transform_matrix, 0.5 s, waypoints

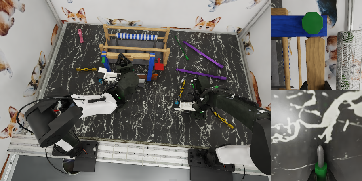R 210 -238 14, -1 0 -100, 99 -11 -1, 12. L 374 126 213, 95 31 -2, 2 1 100, 20. Camera -33 35 801, 40 3 -92, 8 -100 1
right matrix: 0.113 0.994 -0.006 0.210 0.994 -0.113 0.004 -0.238 0.004 -0.006 -1.000 0.014; gripper: 0.012
left matrix: -0.309 0.024 0.951 0.374 0.951 0.006 0.309 0.126 0.002 1.000 -0.025 0.213; gripper: 0.020

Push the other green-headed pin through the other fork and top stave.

right matrix: 0.129 0.992 -0.002 0.212 0.991 -0.129 0.028 -0.231 0.027 -0.006 -1.000 0.050; gripper: 0.000
left gripper: 0.000
